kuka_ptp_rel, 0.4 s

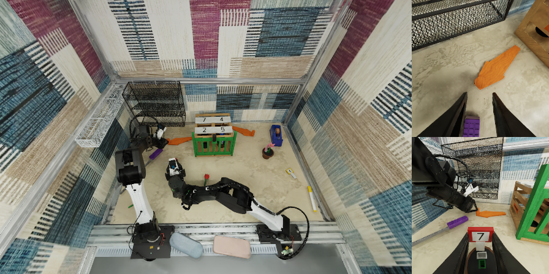R joints 71 142 95 46 56 3, 327 225 133, 97 26 -2, 26 -97 -5, 37. L joints 11 123 87 -17 29 31, 536 326 62, 60 -37 -71, -50 -86 3, 41. Camera -124 30 897, 64 1 -77, -1 -100 -2

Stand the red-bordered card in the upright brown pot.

R: PTP_REL {A1 -0.02, A2 0.15, A3 -0.17, A4 0.58, A5 -0.14, A6 -0.66}
R: GRIP(0.0)
L: GRIP(41.9)
